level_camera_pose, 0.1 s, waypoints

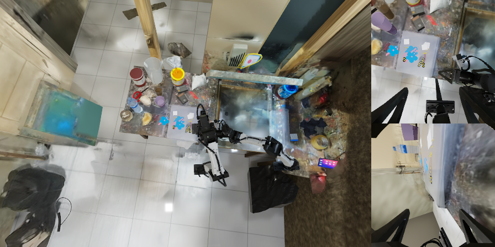R 160 1357 289, -93 36 9, 36 93 -4, 94. L 108 1129 290, -4 90 44, 100 1 6, 94. Camera 1425, 0 96 26, 100 0 0
R540839322407536509536593496094 L527782322496590544600501506094

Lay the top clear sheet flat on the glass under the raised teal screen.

R537843321407536508536593496094
